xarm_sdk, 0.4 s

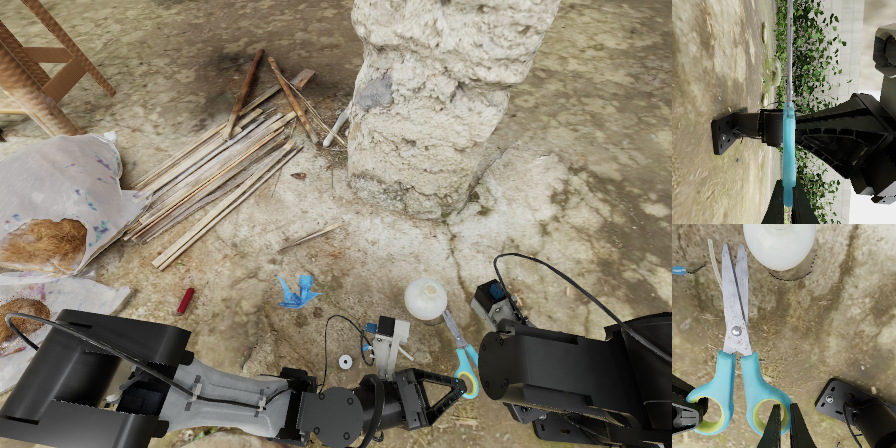R 46 -202 148, 18 8 -98, 44 -90 1, 8. L 20 -139 137, 27 -96 -1, -1 -2 100, 7. Camera -24 8 622, 53 7 -84, 8 -100 -4
right.set_servo_cartesian([46.3, -202.4, 147.5, 179.3, -11.5, 26.1])
right.set_gripper_position(76)
left.set_servo_cartesian([20.0, -139.5, 137.1, 90.8, -0.7, 15.9])
left.set_gripper_position(66)

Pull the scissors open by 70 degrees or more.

right.set_servo_cartesian([67.1, -214.0, 145.9, 179.2, -11.3, 49.0])
right.set_gripper_position(0)
left.set_servo_cartesian([19.2, -137.5, 136.2, 90.8, -0.7, 16.0])
left.set_gripper_position(14)
